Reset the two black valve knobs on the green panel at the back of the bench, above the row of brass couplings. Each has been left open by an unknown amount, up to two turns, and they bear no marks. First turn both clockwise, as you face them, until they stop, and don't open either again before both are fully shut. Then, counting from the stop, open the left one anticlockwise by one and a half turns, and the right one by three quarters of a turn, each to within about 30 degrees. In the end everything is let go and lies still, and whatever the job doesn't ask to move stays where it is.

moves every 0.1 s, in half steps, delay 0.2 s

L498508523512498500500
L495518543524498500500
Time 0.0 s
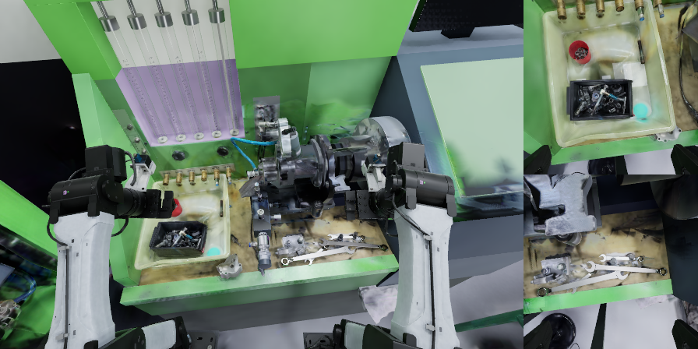C549 R568636335499590544600501500095 L426631339504585552600499495095

L492532583547496500500
L490532617567492501500
L487522646584492502500
L484506665596490502500
L483492675604492502500
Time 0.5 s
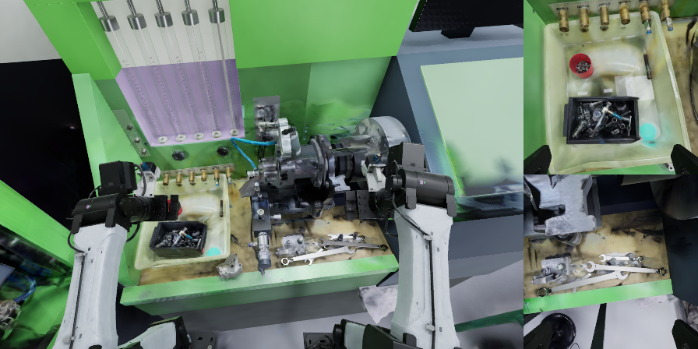C549 R568636335499590544600501500095 L425644348501577563600500498095

L483478675608492502500
L481470676612490503500
L481472674614490503500
L485466649606490502500
L485456624598490503500
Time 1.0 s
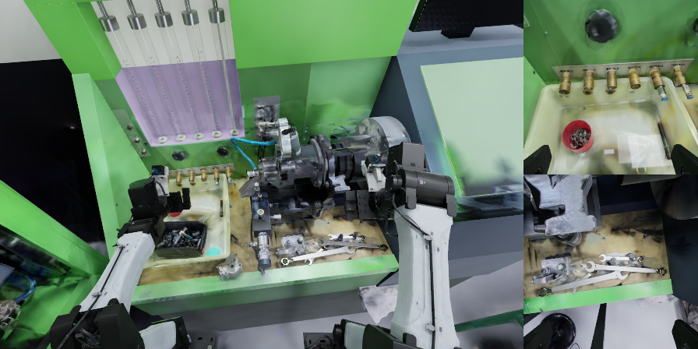C549 R568636335499590544600501500095 L422658375498544590600500502095

L490440583580492503500
L493424544561494502500
L496414513547496502500
L498428502533498501500
L500458500520498499500
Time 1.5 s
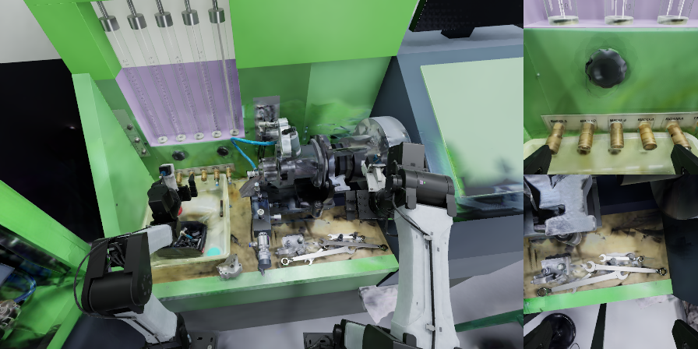C549 R568636335499590544600501500095 L420660394494510599600501506095

L502476498512498498500
L502484498508498499500
L502490498
hold
hold
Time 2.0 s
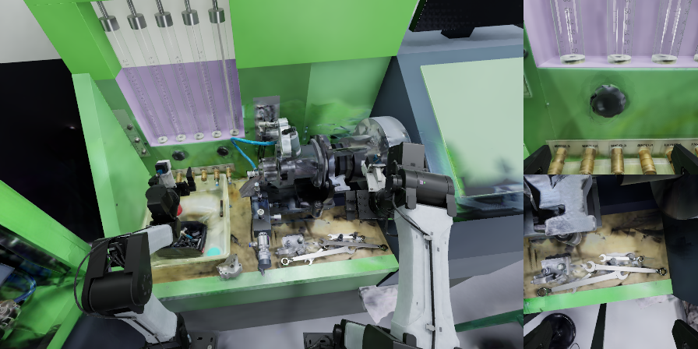C549 R568636335499590544600501500095 L420653395493499600600500507095

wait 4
L496502515
L493506532
L490510559
L487516579
L486516586501500484500
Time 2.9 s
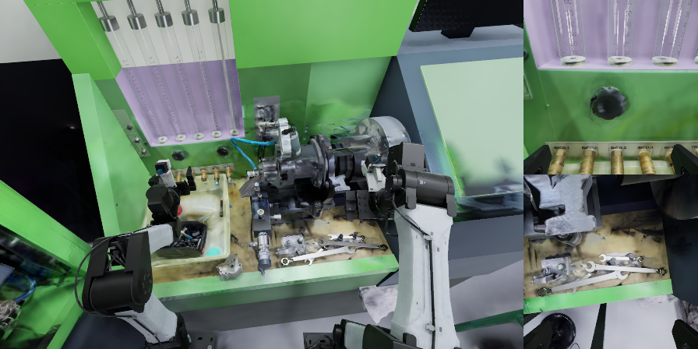C549 R568636335499590544600501500095 L420653396493498600600500507095

L486516584503500469500
L488510573505500434500
L490512563506502406500
L494512546508502371500
L494514536508502348500
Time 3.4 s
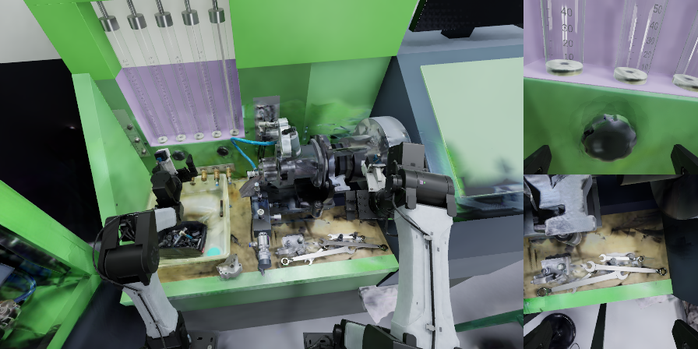C549 R568636335499590544600501500095 L418654411492496600598482507095

L496516523510504334500
L497516519511504326500
L498518514510504322494
L498518514510504322494
L498518514509502340484
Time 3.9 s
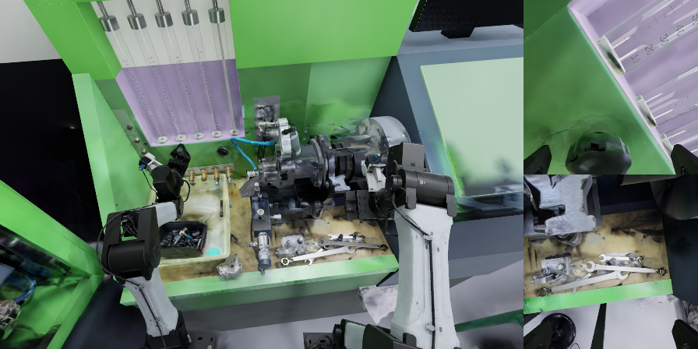C549 R568636335499590544600501500095 L419653415488495599545411501093

L498516513508502359487
L498514513504502406493
L498514513500500443500
L498512513499500472500
L498512513498500486500
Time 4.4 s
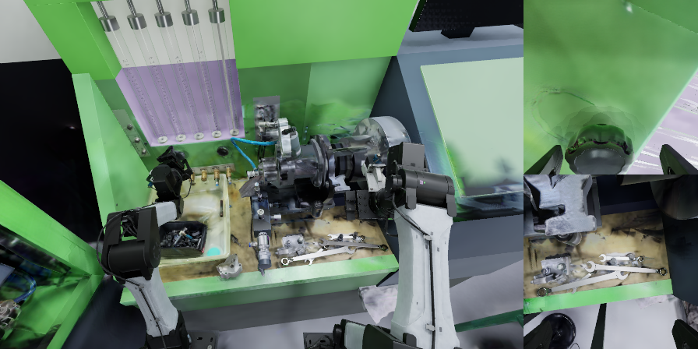C549 R568636335499590544600501500095 L420652416486499599463407494077

L498512513497500492500
L498512513
L500512510
L499514506
L500510502
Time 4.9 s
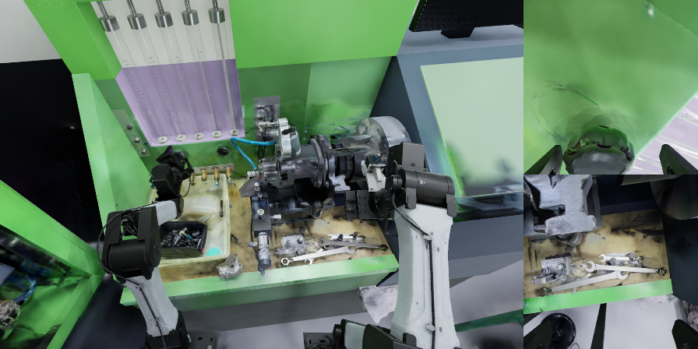C549 R568636335499590544600501500095 L420652417486499599455411493077

L500504502
hold
hold
hold
hold
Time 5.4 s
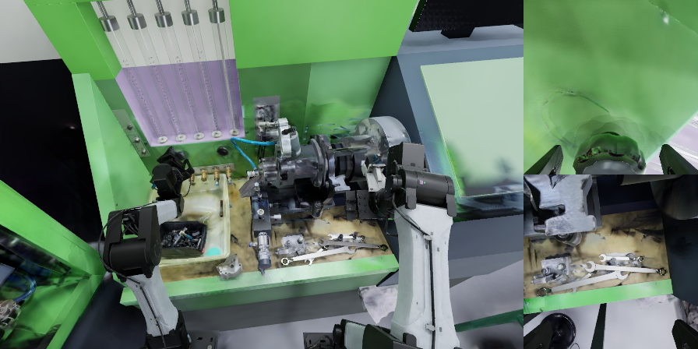C549 R568636335499590544600501500095 L420653417486501599454411495077

hold
L500502500500500502483
L500504502501500504483
L500504502500500510476
L500500502501500518485
L500494500497502563492
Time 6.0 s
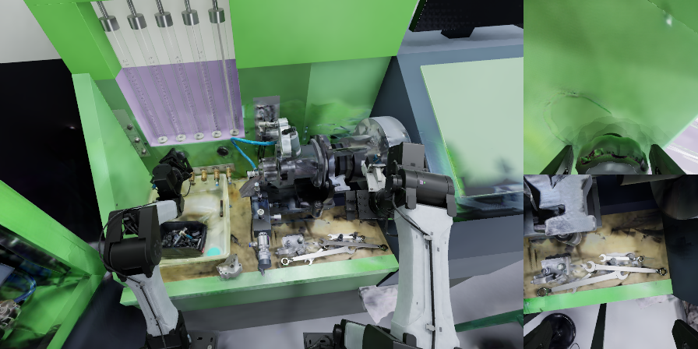C549 R568636335499590544600501500095 L420654417486502599455411495057

L502498500490502607500
L502498500488502640500
L500500500485502659500
L502500500484502669500
L502500500483502673500
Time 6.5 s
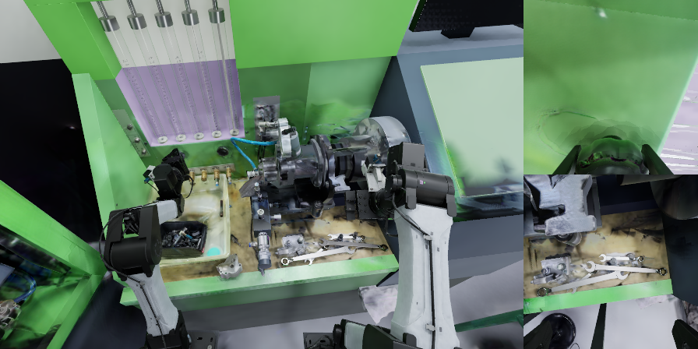C549 R568636335499590544600501500095 L419655417486499599499400499047

L500500500483502675500
L500500500483502675500
L500502500484502657500
L500502500485502638500
L500502500489502601500
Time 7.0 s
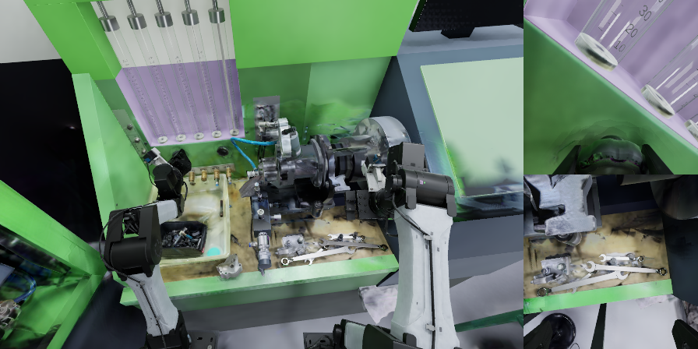C549 R568636335499590544600501500095 L418655417489497599583445508047

L500502500492502572500
L500502500496502545521
L500502500497504529521
L500502500499504516511
L502500500500504510500
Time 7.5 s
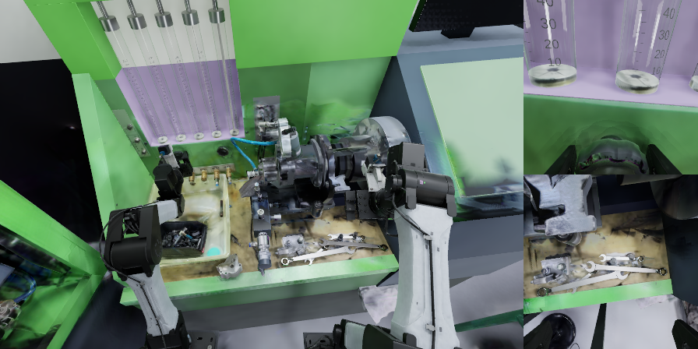C549 R568636335499590544600501500095 L417655417491498600599494509061

L504500499499504506500
hold
hold
hold
hold
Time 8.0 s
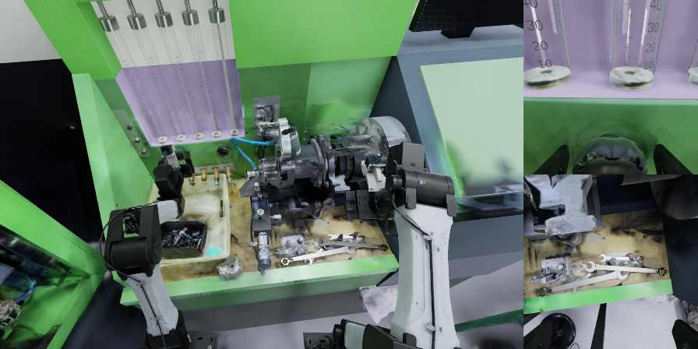C549 R568636335499590544600501500095 L417656417492499600600500508067

hold
hold
L498498498503498461500
L495496497507498424500
L495496497513498372500
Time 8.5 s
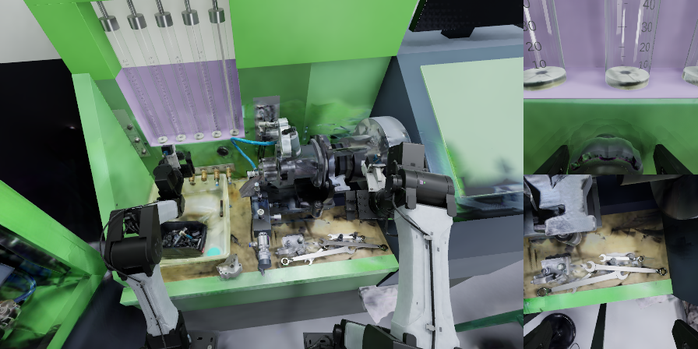C549 R568636335499590544600501500095 L418656417494499600600499506067

L495496497515498337500
L495498497517498314500
L497498496519498304500
L497496496520498296500
L497496496521498289500
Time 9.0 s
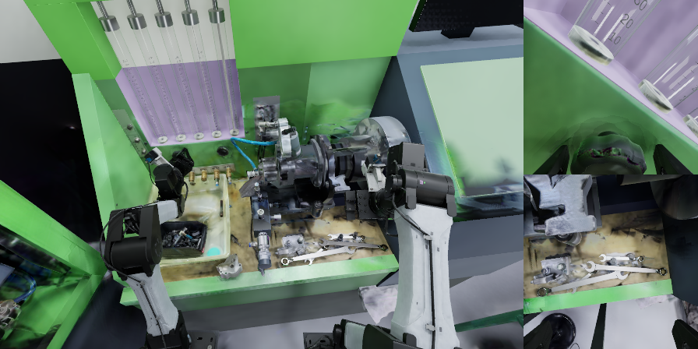C549 R568636335499590544600501500095 L419656417491498600571430505067

L498496498518498318500
L498496498514498347500
L497496496510498393492
L498496498508498430492
L498496498504498467481
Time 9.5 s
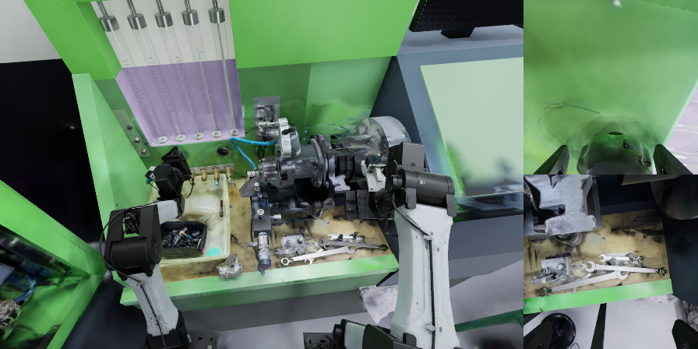C549 R568636335499590544600501500095 L420655418487500599478403497065

L498496498503498491485
L498496498496498547492
L499500496490498595500
L499500496486498634500
L499500496486498655500
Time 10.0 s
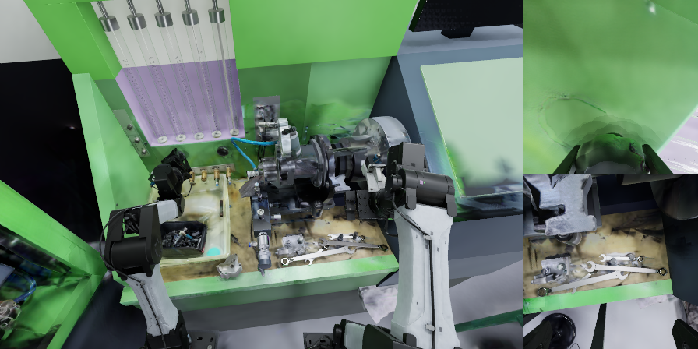C549 R568636335499590544600501500095 L420654418487500599470405496047

L499498496484500665500
L499498496485500671500
L500498498485500673500
L500496498483500675500
L500496498486500657500
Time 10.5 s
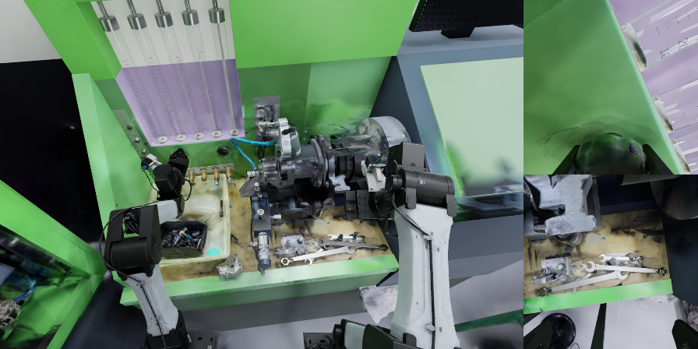C549 R568636335499590544600501500095 L419656418489498599556417504047

L502494498489500638500
L502494498493502601500
L502494498494502572500
L504494497497502543521
L504494497498502527521
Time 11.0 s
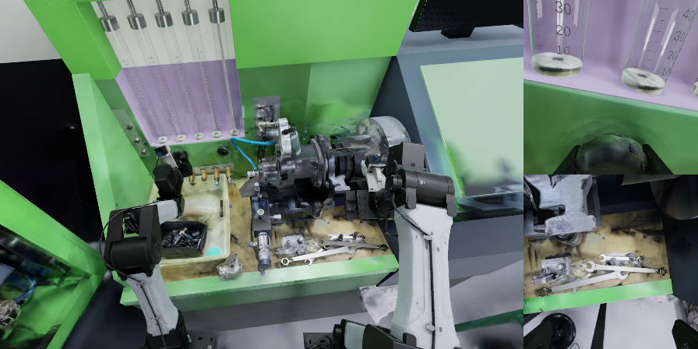C549 R568636335499590544600501500095 L417656417492499600598484508047

L502494498500502514512
L502494498501500508500
L500494498
L499494496
L500494498
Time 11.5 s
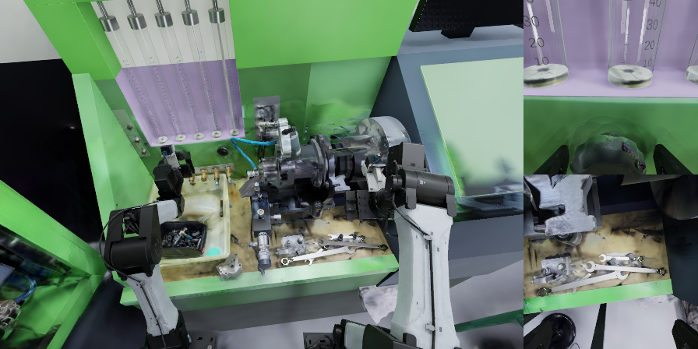C549 R568636335499590544600501500095 L417656417493499600600499507067

L500494498
L500494498
L500494498
L499494496
L500496498
L497496496
hold
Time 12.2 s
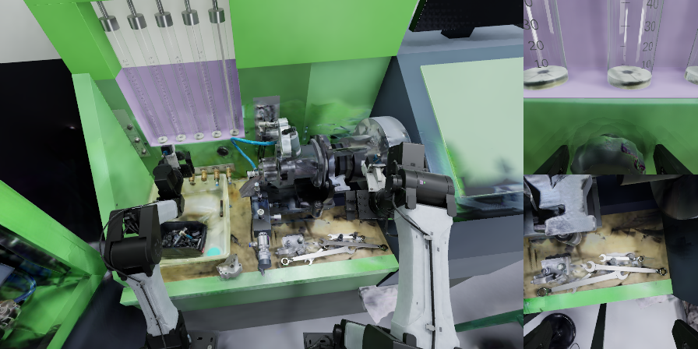C549 R568636335499590544600501500095 L417656417493499600600500507067

hold
hold
L500496500
L500494500
L500494500
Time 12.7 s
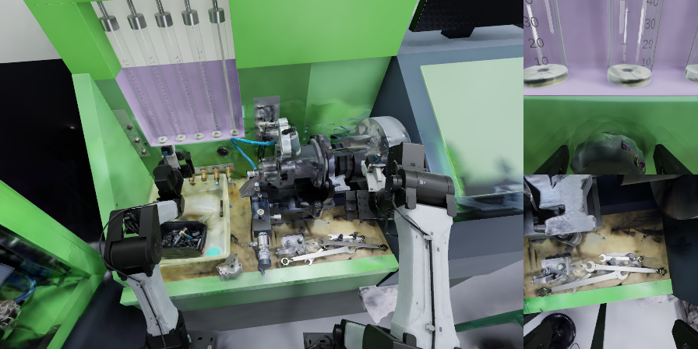C549 R568636335499590544600501500095 L417656417493499600600500507067

L500494500504500463500
L500496500507500424500
L500498500513500374500
L500502500515500339500
L500502500517500316500
L500502500517500304500
L500502500518500298500
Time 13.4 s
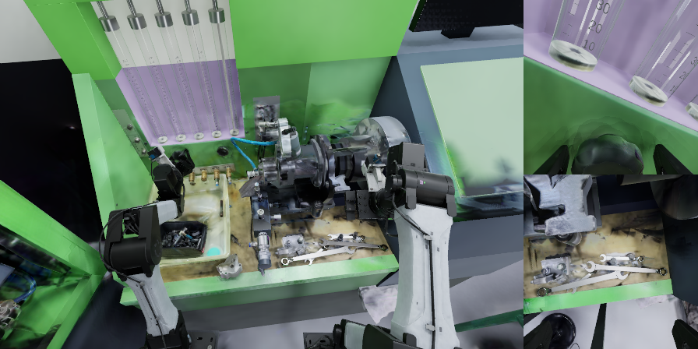C549 R568636335499590544600501500095 L418655417491497600584446506067

L500502500519500294500
L500504500516500323500
L500504500513500354500
L500504500509500397492
L500506500505500432492
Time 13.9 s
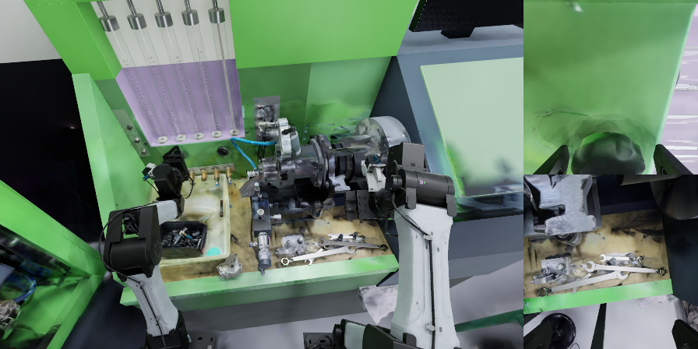C549 R568636335499590544600501500095 L420654417487499599491400498067

L498504500503500469481
L500504500499500494485
L500504500494500550492
L500502502490500597500
L500502502487500636500
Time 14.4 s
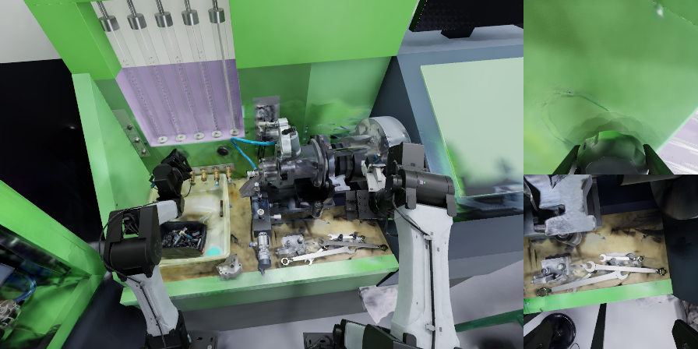C549 R568636335499590544600501500095 L420654417487500599461408495047

L500502502484500657500
L500500502484500667500
L500500502485500673500
L500498502483500675500
L500498502484500677500
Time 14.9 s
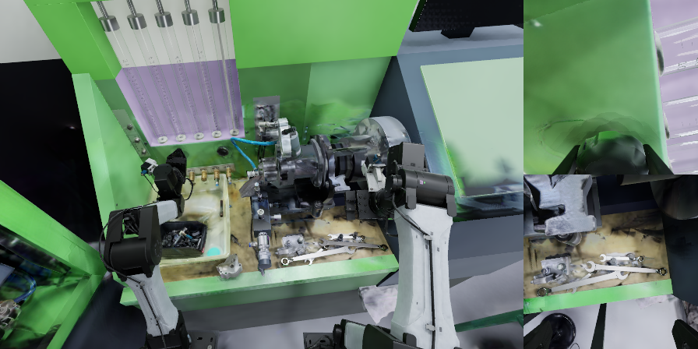C549 R568636335499590544600501500095 L419655417488499599537407503047

L500498502487502659500
L500496502489502640500
L502496502491502603500
L502496502494502574500
L502496502498504547520
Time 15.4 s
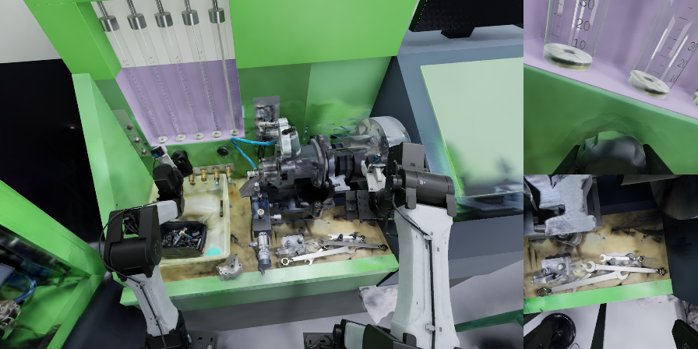C549 R568636335499590544600501500095 L417656417491499600596473509047

L502496502499504531520
L504496501501504518512
L502498502500502510500
L502500502501502506500
hold
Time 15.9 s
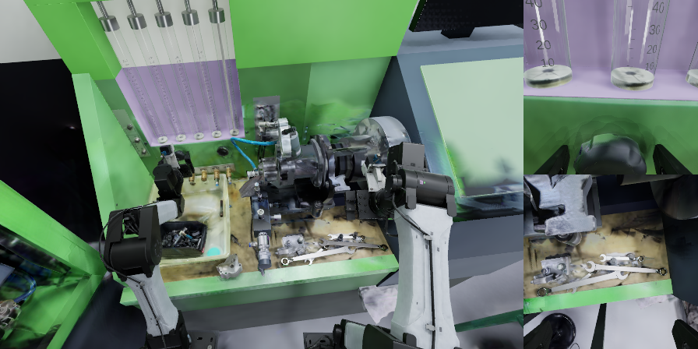C549 R568636335499590544600501500095 L417655417492499600600498508067

hold
hold
L500504500
L498506500
L498506500501500461500
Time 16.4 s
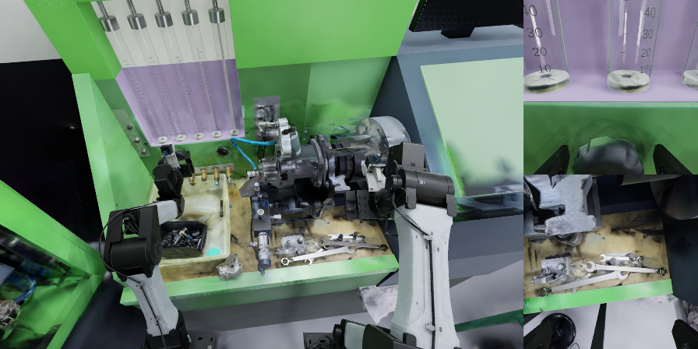C549 R568636335499590544600501500095 L418655417493498600600500507067

L498506500505500424500
L498506500511500372500
L498506500513500338500
L498506500515500315500
L498506500517500302500
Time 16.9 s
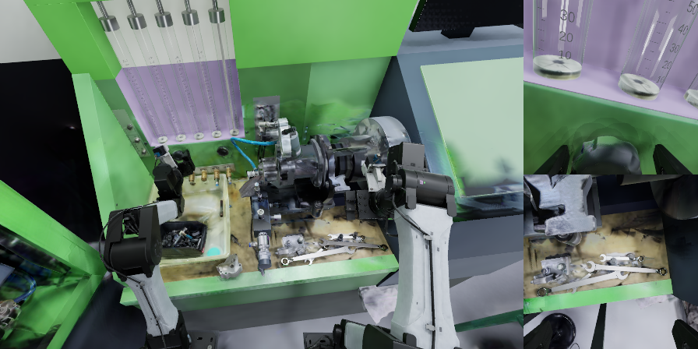C549 R568636335499590544600501500095 L418655417492497600594466506067

L498506500517500294500
L498506500518500288500
L498506500515500317500
L498506500512500346500
L498506500507500389493
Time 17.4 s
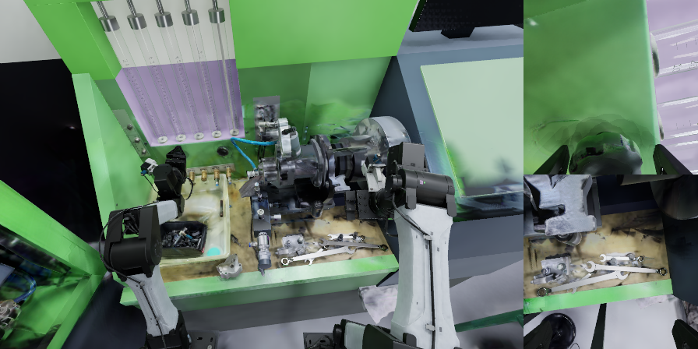C549 R568636335499590544600501500095 L420654417488498599514401499067

L500506500506500428493
L500506502502500465481
L498506500498498490484
L500506500494498546492
L498502500492498595500
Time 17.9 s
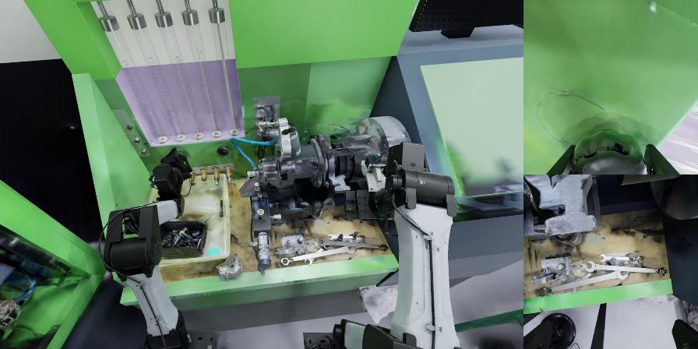C549 R568636335499590544600501500095 L420653417487500599461408495050

L498502500488498634500
L496500501486498655500
L498500500486498665500
L498498500485498671500
L498498500485498673500
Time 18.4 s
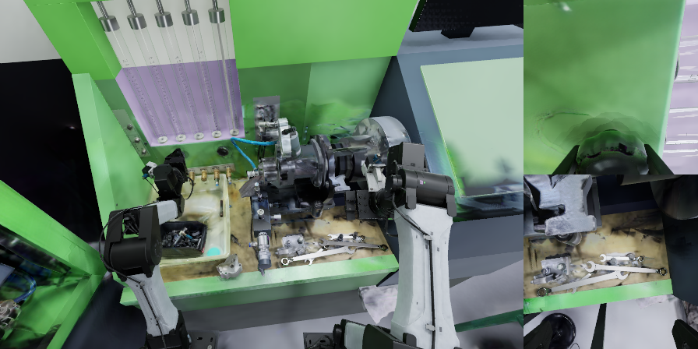C549 R568636335499590544600501500095 L420655417489499599519402501047

L498496500485500675500
L498496500488500656500
L500494502489502638500
L500492502493502601500
L502492502496502572500
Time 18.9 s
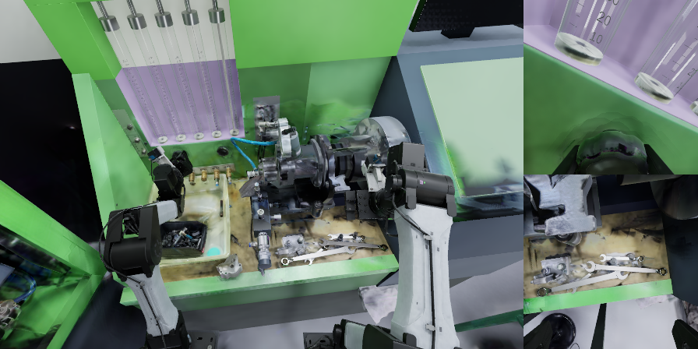C549 R568636335499590544600501500095 L418656417491500600592461508047

L502492502500502545520
L504492501501504528520
L502494502501502516512
L500498502501500508500
hold
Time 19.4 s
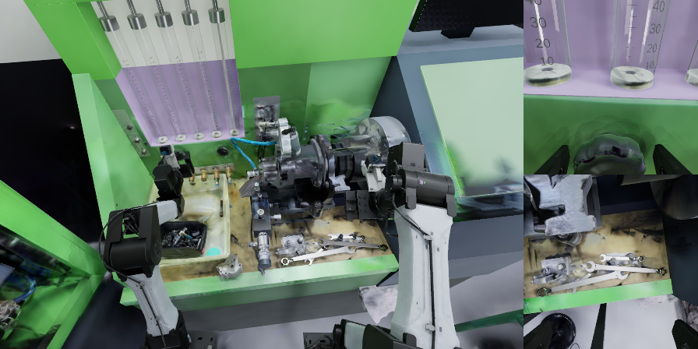C549 R568636335499590544600501500095 L417655417493499600600497507067

hold
hold
hold
hold
L498504500
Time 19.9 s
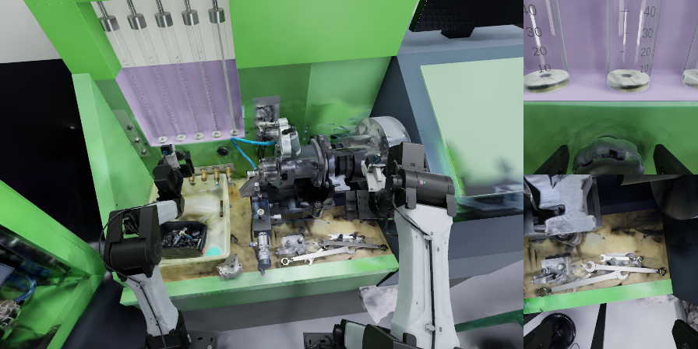C549 R568636335499590544600501500095 L417655417493498600600500507067

L498504500
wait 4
L500504502501500461500
L500504502505502424500
L500504502511502374500
L500504502515502339500
L500504500517500314500
L500504500517500304500
L500504500518500298500
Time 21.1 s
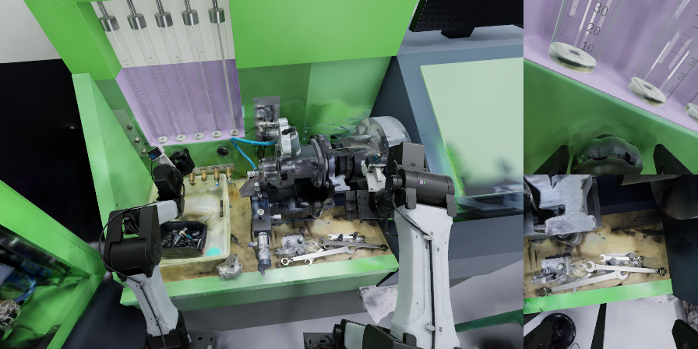C549 R568636335499590544600501500095 L418655417491497600584447506067

L500504502519502292500
L502504502516502323500
L502504502513502352500
L502504502508500395492
L502504502505500432492
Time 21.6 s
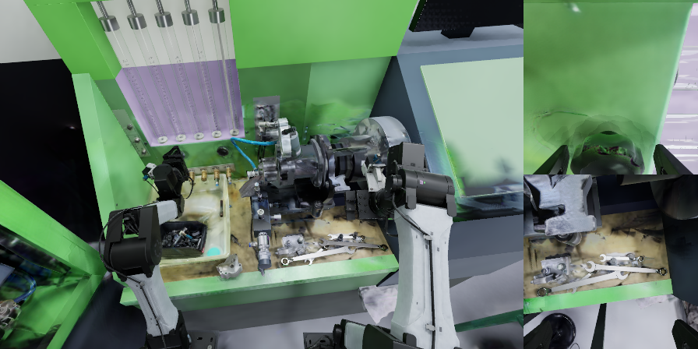C549 R568636335499590544600501500095 L420654417487499599492400498067

L502504502502500467481
L502504502499500492485
L502504502494500548492
L502500502490500597500
L502500502487500636500
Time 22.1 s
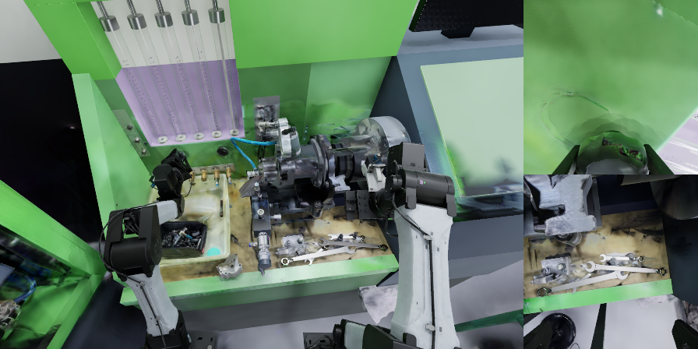C549 R568636335499590544600501500095 L420654417487500599462408495048

L500500502484500657500
L500498500484500667500
L502498502483500673500
L500498500483500675500
L500496500484502677500
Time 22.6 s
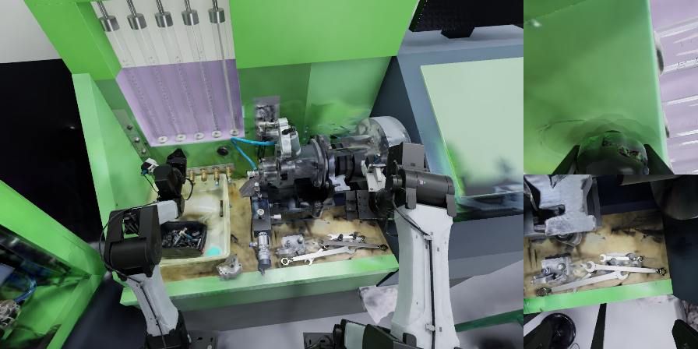C549 R568636335499590544600501500095 L419655417488499599537407503048

L502496500487502659500
L502494502487502638500
L502494502491502601500
L502494502494502572500
L504494501498504545520
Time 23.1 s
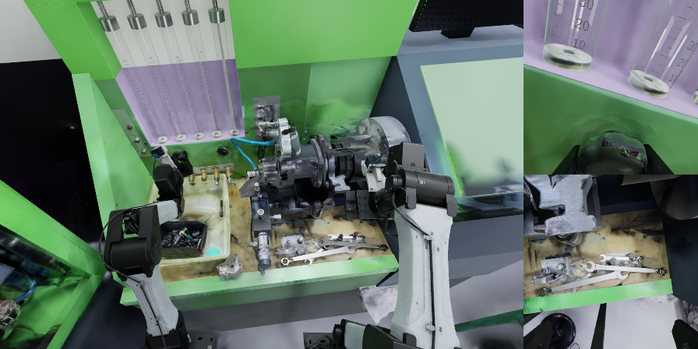C549 R568636335499590544600501500095 L417656417491499600596474509048

L504494501499504529520
L504494501501504518512
L502496502500502510500
L502496502501502506500
hold
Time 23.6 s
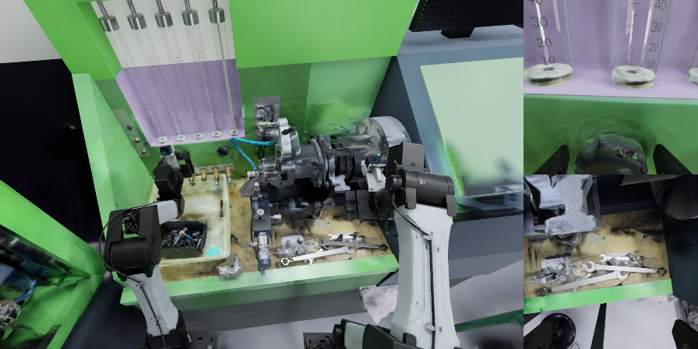C549 R568636335499590544600501500095 L417656417492499600600498508067

L502498502
hold
hold
hold
L500498500504500463500
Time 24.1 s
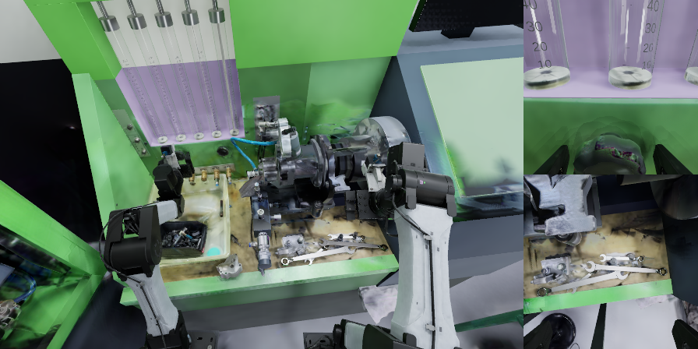C549 R568636335499590544600501500095 L417655417493499600600500507067

L500498500507500424500
L500498500513500374500
L500498500515500337500
L500498500519500314500
L500498500519500302500
